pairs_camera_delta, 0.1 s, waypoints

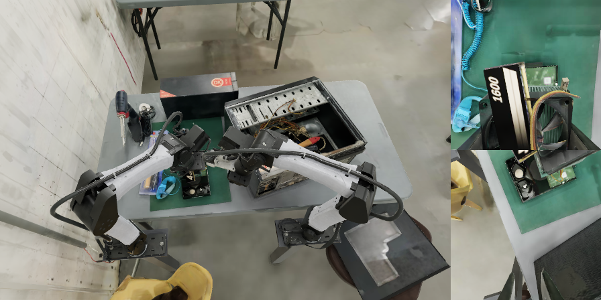R 25 88 843, -30 41 86, 26 -83 49, 23. L -133 55 962, 0 20 98, 99 -10 3, 75. Camera 979, -1 -50 -87

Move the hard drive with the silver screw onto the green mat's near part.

R: position x=+18 y=-7 z=-13 rotation rx=+1.2 ry=-0.2 rz=+2.7 grip=+1 | L: position x=+6 y=+20 z=+24 rotation rx=-1.2 ry=-1.6 rz=-0.5 grip=-7
